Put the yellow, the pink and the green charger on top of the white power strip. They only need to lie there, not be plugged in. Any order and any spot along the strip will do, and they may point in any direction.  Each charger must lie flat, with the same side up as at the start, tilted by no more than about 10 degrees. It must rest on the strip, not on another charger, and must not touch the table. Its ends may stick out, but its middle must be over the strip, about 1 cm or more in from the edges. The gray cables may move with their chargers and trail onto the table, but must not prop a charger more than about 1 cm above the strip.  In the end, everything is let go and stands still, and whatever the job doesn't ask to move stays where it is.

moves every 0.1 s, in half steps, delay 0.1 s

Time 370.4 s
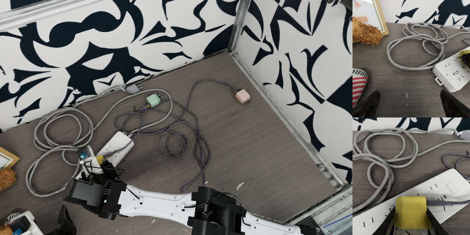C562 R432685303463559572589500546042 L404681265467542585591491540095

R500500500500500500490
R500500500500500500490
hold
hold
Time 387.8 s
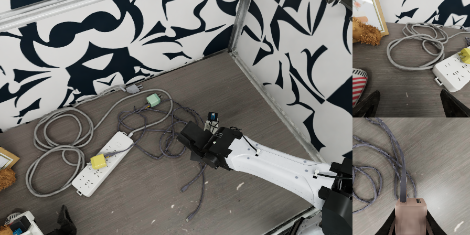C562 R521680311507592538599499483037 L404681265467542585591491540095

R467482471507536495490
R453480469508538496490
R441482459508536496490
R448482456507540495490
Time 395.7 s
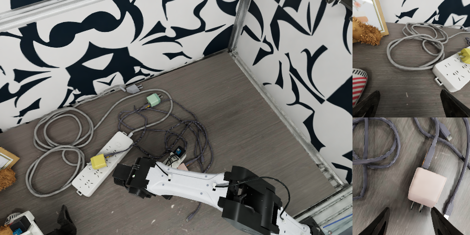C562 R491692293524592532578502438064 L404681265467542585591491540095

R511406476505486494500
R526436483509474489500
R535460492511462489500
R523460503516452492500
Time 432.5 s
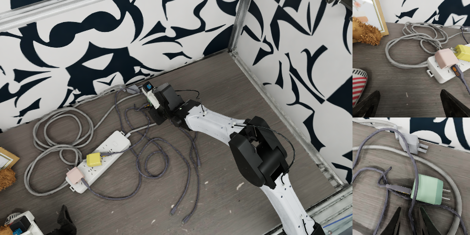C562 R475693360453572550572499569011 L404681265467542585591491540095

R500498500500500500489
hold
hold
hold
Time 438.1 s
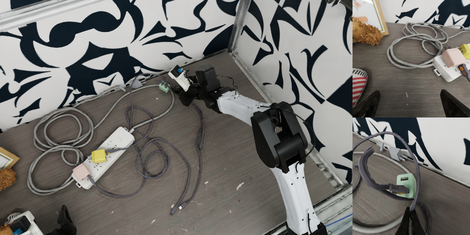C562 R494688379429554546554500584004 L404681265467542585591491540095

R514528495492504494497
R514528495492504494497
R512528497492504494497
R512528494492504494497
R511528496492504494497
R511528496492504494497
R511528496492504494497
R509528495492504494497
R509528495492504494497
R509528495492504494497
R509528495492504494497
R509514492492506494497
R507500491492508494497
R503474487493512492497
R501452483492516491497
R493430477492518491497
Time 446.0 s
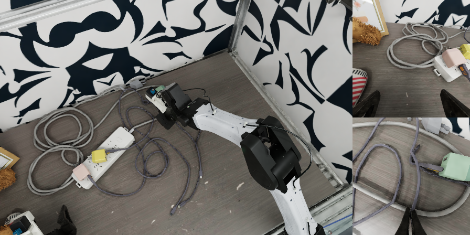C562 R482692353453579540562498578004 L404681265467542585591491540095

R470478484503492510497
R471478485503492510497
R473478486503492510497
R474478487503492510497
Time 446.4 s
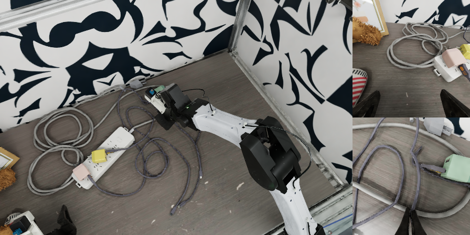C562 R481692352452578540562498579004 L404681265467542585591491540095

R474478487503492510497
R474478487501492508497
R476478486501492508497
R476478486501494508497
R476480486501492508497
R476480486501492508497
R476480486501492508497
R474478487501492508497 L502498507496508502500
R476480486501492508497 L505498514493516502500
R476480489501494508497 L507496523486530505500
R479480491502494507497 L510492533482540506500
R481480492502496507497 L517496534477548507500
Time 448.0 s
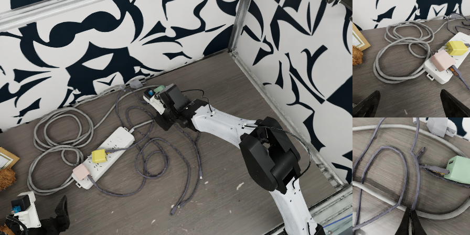C562 R480692351451578539561499579004 L404677274490551586599500512095

R484480495502496507497 L538532517468558502500
R484480495502496507497 L537530514468558502500
R482480494502496507497 L537530514468558502500
R482480494502496507497 L540530511469556501500
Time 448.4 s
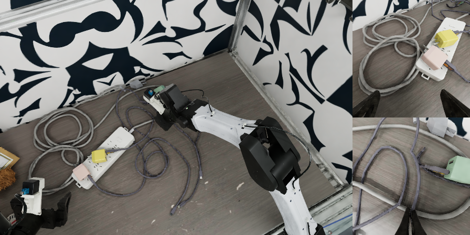C562 R480692351451578539561499579004 L406678280508561579599505486095

R482480494502496507497 L542534508467556500500
R484480495502496507497 L541530496474542497500
R484480495502496507497 L543528493475540496500
R485480493502496507497 L540526491477538494500
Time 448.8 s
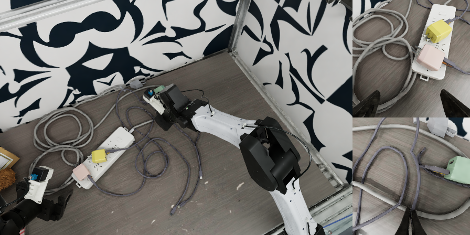C562 R480692351451578539561499579004 L408681284522571566593506463095

R487480495502496507497 L534520499478536496500
R487480495502496507497 L532518495484528495500
R488482496502496507497 L535516492484526495500
R488482496502498507497 L533516493482528494500
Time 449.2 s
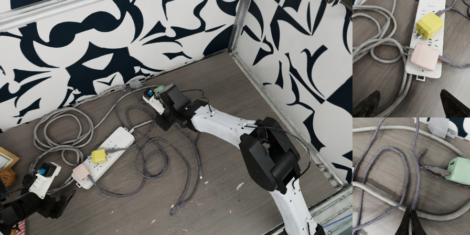C562 R479692351450578539560499580004 L410682286528576559587505452095

R488482496502498504497 L527516501482528494500
R488482496 L527516498484526495500
R488482496 L527516488486520492500
R490482497 L526514483489514491500
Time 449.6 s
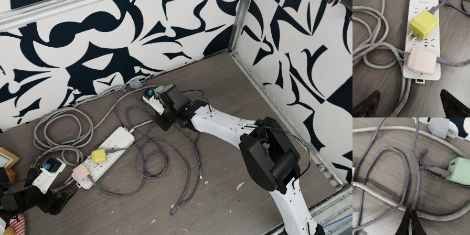C562 R479692351450578539560499580004 L411683288533579552582503442095

R490482497 L522510484492508491500
R491482498 L519506489492506491500
R490482497 L517506491493506492500
R491482498 L516506492495504491500
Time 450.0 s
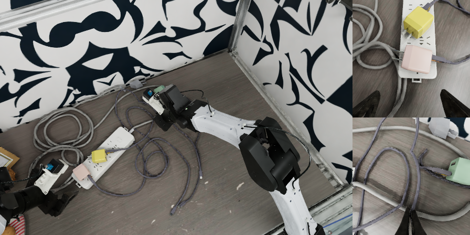C562 R479692351450578538560499580004 L412684287535580549580502440095

R491482498 L516508492495504491500
R490482497 L516508492495504491500
R491482498 L516508492495504491500
R491482498 L516508492495504491500
R491482498 L516508492495504491500
R491482498 L516508492495504491500
R491482498 L515504494496504492500
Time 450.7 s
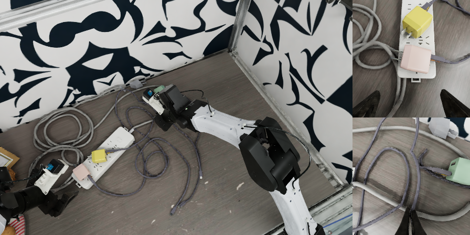C562 R479692351450578538560499580004 L412684287536580548580501439095

R491482498 L512500497498502496500
R491482498 L508496499
R493482499 L504496501
R494484501 L503496500
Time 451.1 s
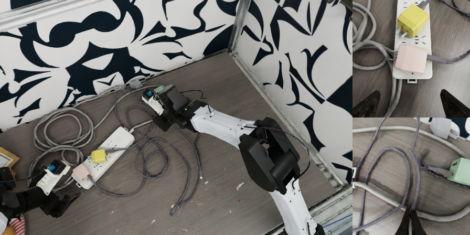C562 R479692350450578538560499580004 L414685286538580546579498439095

R496484502 L503496500
R496482502 L503496500
R496482502 L503496500
R496482502 L503496500
R496484502 L503496500
R496482502
R496484502
R496484502
R496484502
R496484502 L506504505
R496484502 L510514510
R496484502 L514522518
R496484502 L514530518
R498484503 L510536516
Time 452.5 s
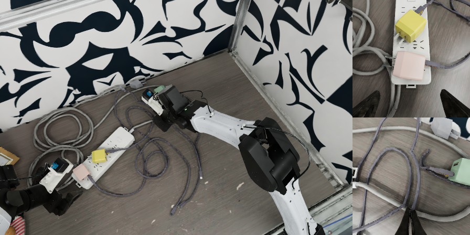C562 R478691350449577538560500580004 L416684288538579547578500437095

R498484503 L505538509
R498488503 L501538508496496499500
R500492503 L501536508
R502496501 L502536507
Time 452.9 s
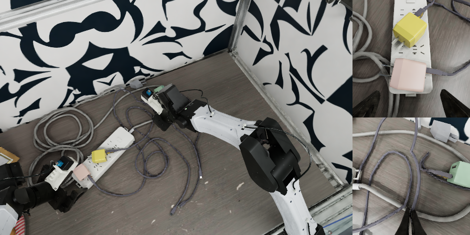C562 R478690350449577538560500580004 L418687290539579548578499437095

L504538508
L504538508
L501536506
L497532500494496501500
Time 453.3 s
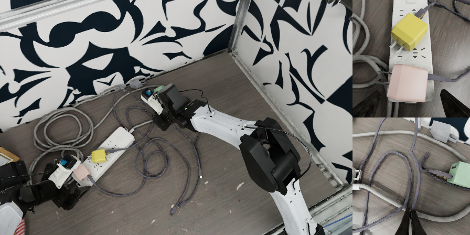C562 R478690350449577538560500580004 L419688292539579548578499437095

L496530499494496501500
L495530496494498501500
L495530496494498501500
L495530496494498501500
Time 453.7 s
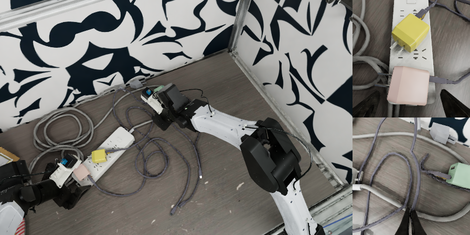C562 R478689351448576539560500580004 L419689292539578548578499437095

R503504500 L495530496494498501500
L495528496494498501500
L497528495493498499500
L497528495493498499500
L497528495493498499500
L497528495493498499500
L497528495494498501500
L497524495494498501500
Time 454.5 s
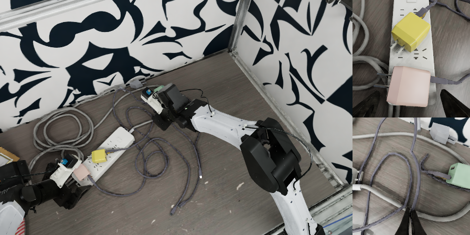C562 R478689351448576539560500580004 L419690292539579548578499437095

L497516495
L497512495
L497510495
L497512495
L497510495
L497510495
L497510495
L497510495
L497510495
L497510495
L497510495
L497508495
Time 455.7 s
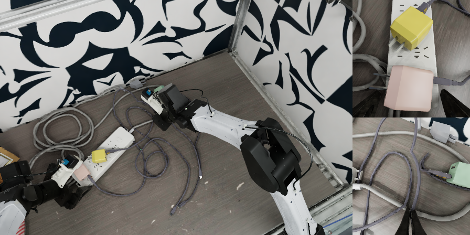C562 R478690350448577539560500580004 L419691292539579547578499437095

L497506495
L498504496
L498504496
L498504496497498500469
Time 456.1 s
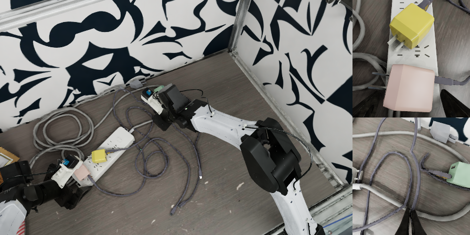C562 R478690350448577539560500580004 L419692292539579547578498438095

L498504496497498500469
L499502494498498499482
L499502494497498500486
L499504494497498500486
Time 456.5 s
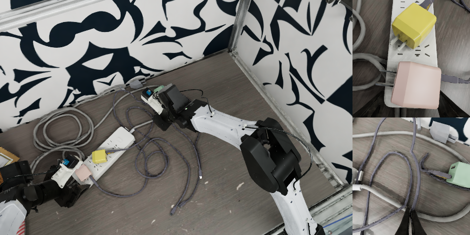C562 R478690350448577538560500580004 L419692292539579547578499438079

L499504494497498500486
L499502494
L499504494
L499502494
L499502494
L502502491
L503502487
L504502482498494499490
L506502477497494500490
L508502473496494499490
L507502472497494500490
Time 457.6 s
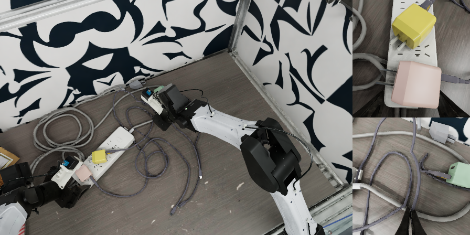C562 R478690350448577538560500580004 L419692292538579549579499439079

L509502469496494499490
L509502466494494501490
L508500468494494501490
L507500465494492501490
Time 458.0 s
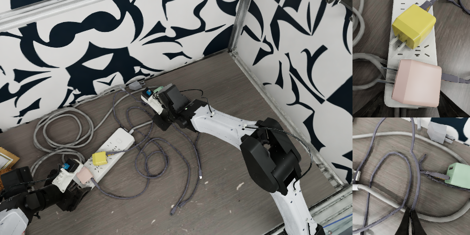C562 R478690350448577538560500580004 L420692289537578551581500441079

L505500471494494501490
L503500477493496502490
L499500482493498502490
L499500482493498502490
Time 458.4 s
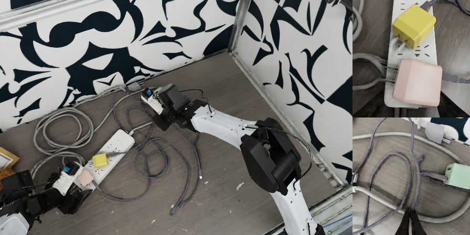C562 R478690350448577538560500580004 L421692288537578551582500442079

L499500482493498502490
L499500482493498502490
L499500482493498502490
L501500483493498502490
L501500486494498501490
L501498488
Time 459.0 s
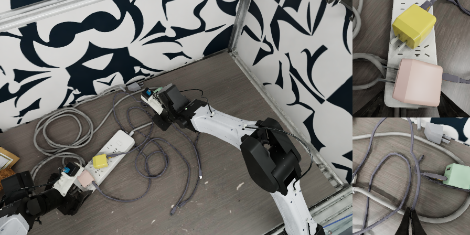C562 R478690350448577539560500580004 L421692287536578551582499443079

L500498490
L502498491
L499498492
L501498493
L501498493
L502498494
L501498493
L499498494
L499498494
L501498496
L501498496
L501498496
L501498496
L501498496
L501498496
L501498496
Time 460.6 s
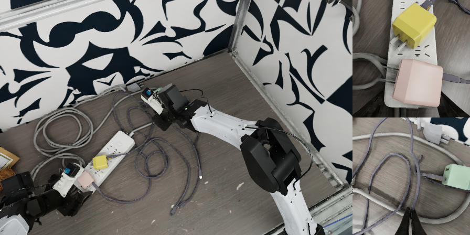C562 R478690350448577539560500580004 L421692286536579550582499443079

hold
hold
hold
hold
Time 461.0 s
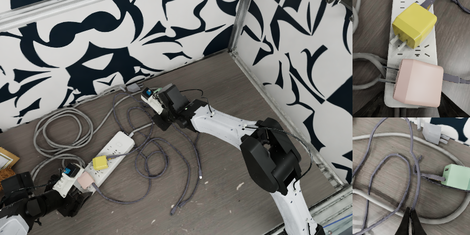C562 R478690350448577539560500580004 L421692286536579549582498443079

L500500500500500500514
L500500500500500500514
L499500502500500500511
L499492514507502501500
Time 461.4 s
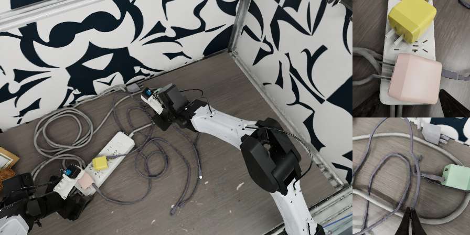C562 R478689350448577539560500580004 L421693284536581546582496444091

L499492514508502499500
L499490517510502500500
L498480519516506502500
L501470518523512503500
L502460520532518505500
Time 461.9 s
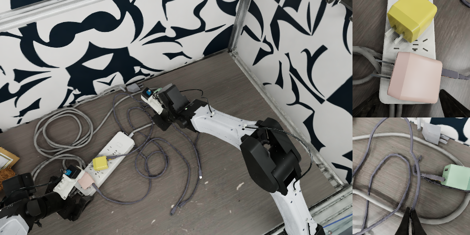C562 R478689350448577539560500580004 L422693283535582546582496443091

L504450524541524506500
L508442535546528506500
L515438542551530507500
L517442546549530505500
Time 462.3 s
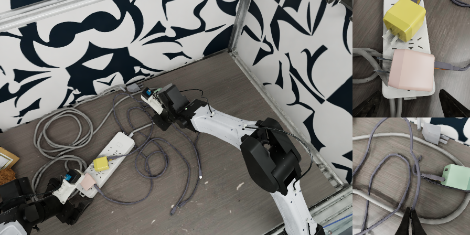C562 R478689350448577539560500580004 L422691282537579549578502438091

L517448546546526506500
L517452546543524506500
L517456544542522505500
L512458543538518504500
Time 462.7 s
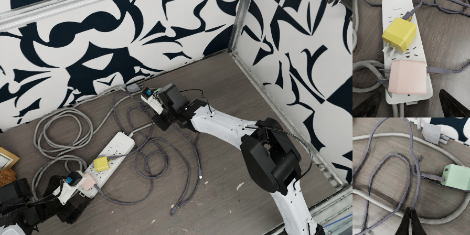C562 R478689350448577539560500580004 L424688284540574554572511432091

L509458540533514503500
L506460538529512502500
L504462534526510503500
L505464532526510503500
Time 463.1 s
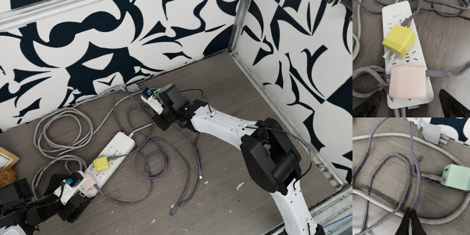C562 R478689350448577539560500580004 L425687285541572556571513431091

L505464532524510501500
L505464532524510501500
L505464532524510501500
L504466531524510501500
L504466531523510503500
L504466531523510503500
L504466531523508503500
L502466532523508503500
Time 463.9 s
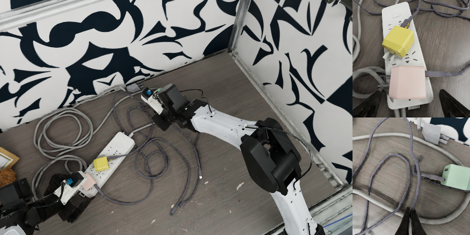C562 R478689350448576539560500580004 L425687285541572556570514430091

L502466532523508503500
L502466532523508503500
L502466532523508503500
L502466532523508503500
L502468530522508502500
L500472523517506501500
L496480518512504501500
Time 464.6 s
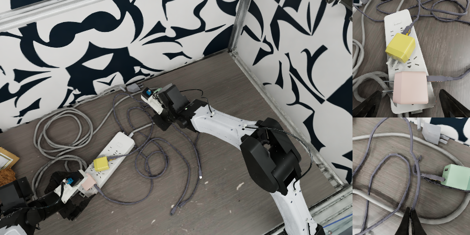C562 R478689350448576539560500580004 L426685287543569559569518429091

L496484515509502502500
L495486513509502502500
L495486513509500502500
L495486513509500502500
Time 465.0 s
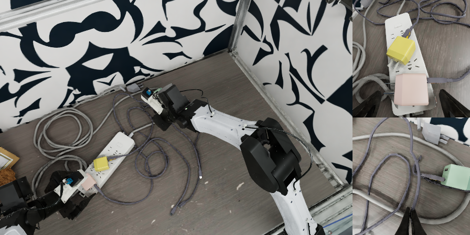C562 R478689350448576539560500580004 L426685287543568559568519429091

L493488512508500503500
L494488511506500502500
L495490509
L495490509
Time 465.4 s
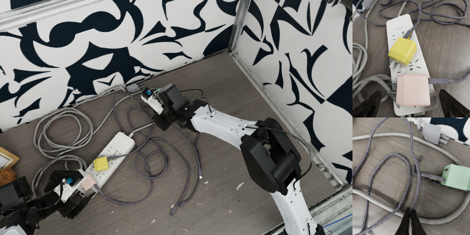C562 R478689350448576539560500580004 L426684288543567560568520429091

L501488506506500502490
L506488505506500502490
L510486503508500503494
L510494500506500502500
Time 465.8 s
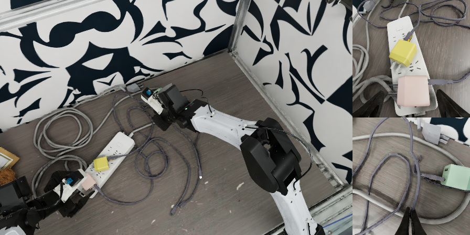C562 R478689350448576539560500580004 L427683288543567561567522429082

L504498501
L498500503
L496500505
L496500505
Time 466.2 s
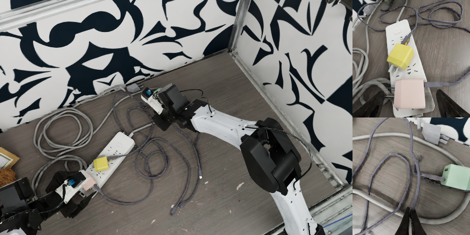C562 R478689350448576539560500580004 L428682287543566562566523429082

L495502503
L496502502
L496502502
L496502502
L496500502
L496500505
L496500502
L496500502
L496500502
L496500502
L496500502
hold
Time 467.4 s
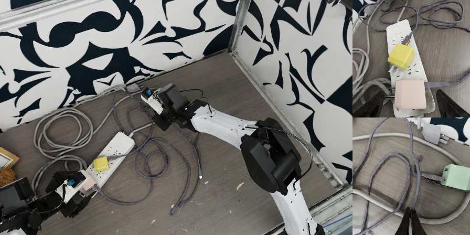C562 R478689350448576539560500580004 L428682288543566562567523429082

hold
hold
hold
L500504500499498502460
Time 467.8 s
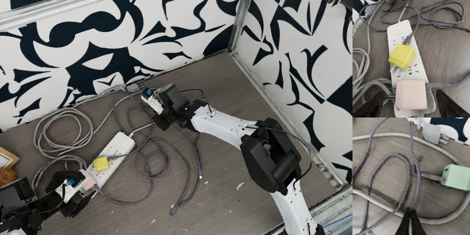C562 R478689350448576539560500580004 L428682288543566562567523430082

L500506500499498502460
L500506500499498502460
L497504500499500502460
L497504500500500503460
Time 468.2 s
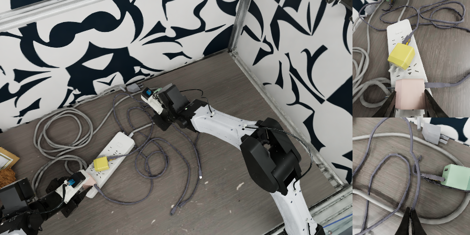C562 R478689350448576539560500580004 L428683288543566562568523430042

L496502502500500503460
L495494503497500500460
L491484505494500498490
L483478512489500491490
L477472520486500489490
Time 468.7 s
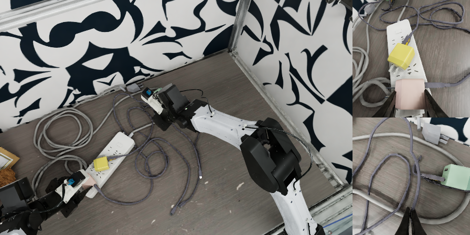C562 R478689350448576539560500580004 L427680288543566561568521430042

L471486523484500485490
L471510518481500482490
L483522505482502484490
L488522503484502485490
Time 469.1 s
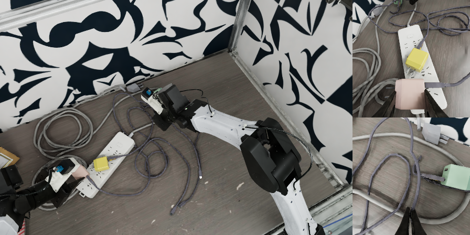C562 R478689350448576539560500580004 L423677293544567559570516430042

L488516506486504486490
L485510513490504487490
L487512510491504488490
L500516497493502489490
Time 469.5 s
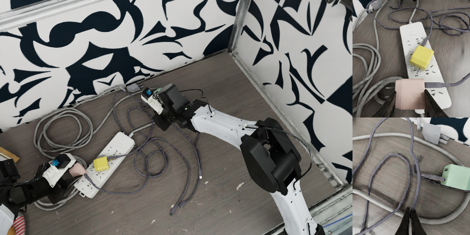C562 R478689350448576539560500580004 L420678295547568556570509430042

L509518495495502491490
L515520494496504492490
L519524492496504492490
L515520494496502492490
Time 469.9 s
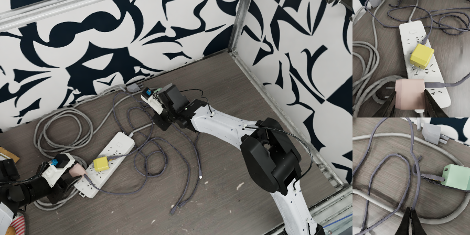C562 R478689350448576539560500580004 L420679294548569554571506429042

L510514497498502493490
L506508502
L506506502
L506506502
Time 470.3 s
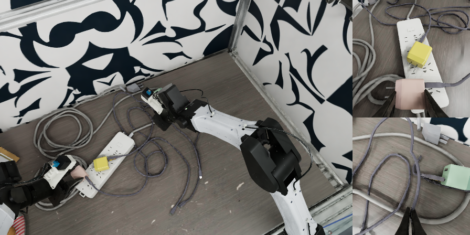C562 R478689350448576539560500580004 L421680293549569553571504429042

L506506502
L506506502
L506506502
L506506502
L503508502
L503508502
L502508501
